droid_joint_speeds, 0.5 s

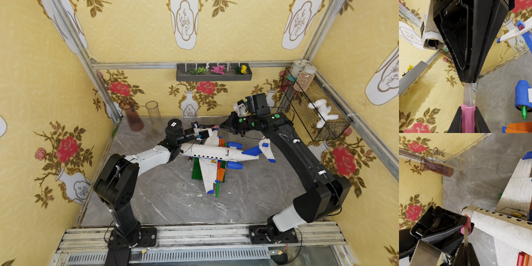R joints 19 90 94 -49 -29 43, 366 -94 322, 44 66 -60, 0 -67 -74, 5. L joints -31 105 66 39 39 46, 386 -54 292, 34 -94 2, -63 -25 -74, 13. Camera -109 17 849, 64 -1 -77, -2 -100 0

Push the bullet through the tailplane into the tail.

[-0.01, -0.01, -0.01, 0.02, -0.01, 0.01, 1.00, 0.00, 0.00, 0.00, -0.01, -0.01, 0.00, 0.68]
